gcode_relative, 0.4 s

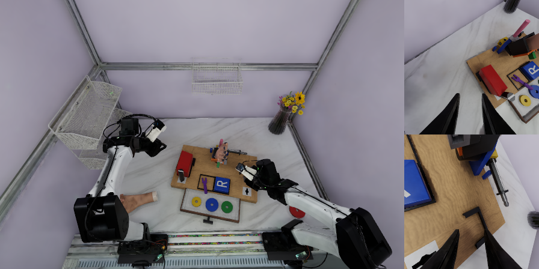R 284 -173 82, 64 26 -72, 72 -54 44, 40. L 370 243 218, 52 -49 -70, -68 -74 1, 38. Camera -119 71 883, 63 -2 -77, -2 -100 1

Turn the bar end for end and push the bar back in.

T1 G91 G1 X40.4 Y-20.3 Z-2.5 A-3.3 B-0.9 C8.2 S33.9
T2 G91 G1 X0.0 Y0.0 Z0.0 A0.0 B0.0 C0.0 S36.9
